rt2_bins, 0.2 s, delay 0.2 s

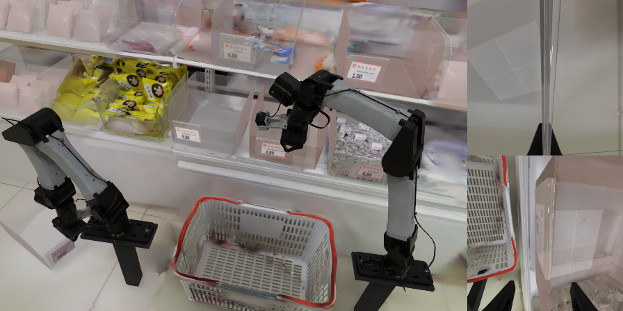R 248 -73 523, 35 10 -93, 94 -8 34, 60. L 54 624 129, -3 10 -99, -42 -90 -8, 3. Camera -555 11 1118, 76 8 -64, 14 -99 4

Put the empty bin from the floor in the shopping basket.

0 128 128 128 128 128 128 93 130 125 137 126 130 132 255
